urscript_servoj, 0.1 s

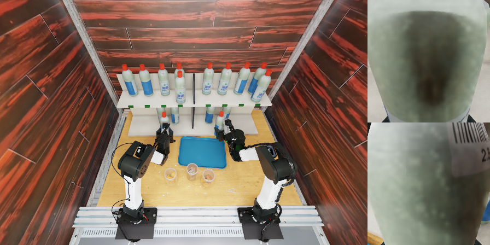R joints 14 109 43 54 -8 0, 477 -165 127, 91 36 -20, 37 -93 -2, 58. L joints -23 115 44 60 -27 1, 480 193 111, 98 9 -17, 7 -99 -10, 58. Camera -107 63 902, 63 1 -78, 0 -100 -1
servoj([0.2378, 1.9007, 0.7581, 0.9423, -0.1331, -0.0003]) # right
rq_move(96) # right
servoj([-0.3962, 2.0011, 0.7661, 1.0423, -0.4685, 0.0124]) # left
rq_move(94) # left

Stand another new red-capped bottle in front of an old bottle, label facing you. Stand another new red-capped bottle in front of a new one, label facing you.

servoj([0.2424, 1.8125, 0.7565, 0.9944, -0.0813, 0.0069]) # right
rq_move(127) # right
servoj([-0.3736, 1.9040, 0.7537, 1.1020, -0.4094, 0.0113]) # left
rq_move(128) # left
